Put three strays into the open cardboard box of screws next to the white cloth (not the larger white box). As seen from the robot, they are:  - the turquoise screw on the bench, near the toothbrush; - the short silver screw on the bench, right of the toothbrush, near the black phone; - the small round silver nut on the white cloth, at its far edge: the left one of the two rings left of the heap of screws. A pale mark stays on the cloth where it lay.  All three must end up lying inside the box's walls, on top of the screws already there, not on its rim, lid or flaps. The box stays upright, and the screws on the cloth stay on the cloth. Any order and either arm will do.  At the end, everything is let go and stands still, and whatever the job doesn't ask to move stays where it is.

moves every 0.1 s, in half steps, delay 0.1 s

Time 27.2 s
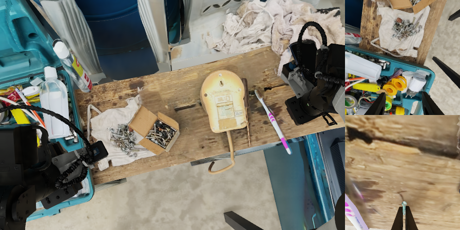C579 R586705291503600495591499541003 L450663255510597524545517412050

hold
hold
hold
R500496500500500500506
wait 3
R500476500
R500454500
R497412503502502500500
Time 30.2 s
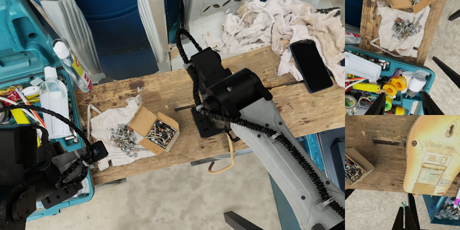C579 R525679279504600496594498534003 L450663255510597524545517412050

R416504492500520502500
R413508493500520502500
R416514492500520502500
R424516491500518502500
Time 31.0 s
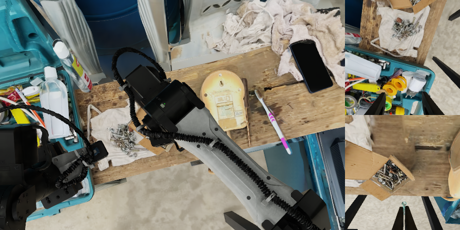C579 R504681275504600495596497528003 L450663255510597524545517412050

R470532506502512502500
R471528510503510505500
R475528513505510505500
R479530514505510505500
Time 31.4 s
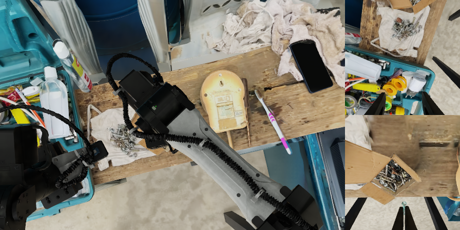C579 R502684273506600493597496525003 L450663255510597524545517412050

R482532515505510505500
R487538512503510505500
R490538508502510502500
R490532508502510502500
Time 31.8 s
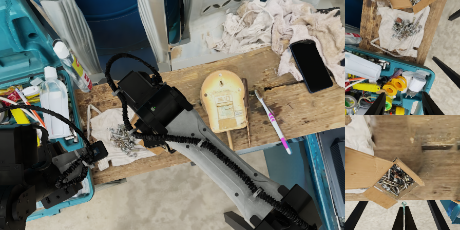C579 R501686274504600495597497523003 L450663255510597524545517412050

R488526510502508502500
R490526508502506502500
R490524508502506502500
R490524506502506502500
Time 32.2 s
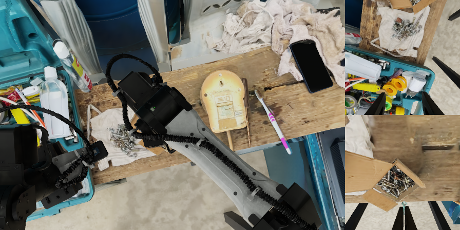C579 R501687274504600495597497522003 L450663255510597524545517412050

R492524507502506502500
R492524507502506502500
R492522507502506502500
R490520506502506502500
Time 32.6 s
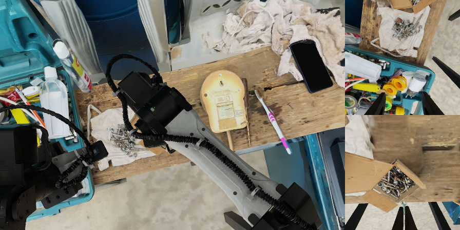C579 R501687274504600495597497522003 L450663255510597524545517412050

R492520507502506502500
R492520507502506502500
R492520507502506502500
R492520507502506502500
R492520507502506502500
R493518505
R493514505
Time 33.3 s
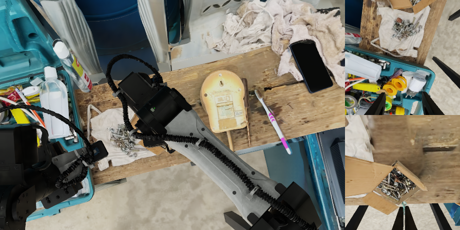C579 R501688274503600496598498521003 L450663255510597524545517412050

R495510503
R498506502
R498504500
hold
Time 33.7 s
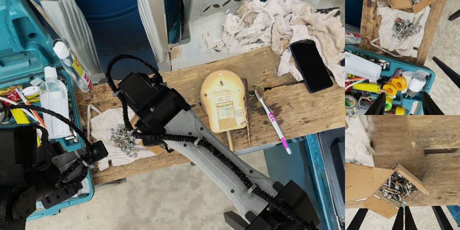C579 R500689275503600496598498520003 L450663255510597524545517412050

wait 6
R498512502
R495524505
R495532505
R495534505
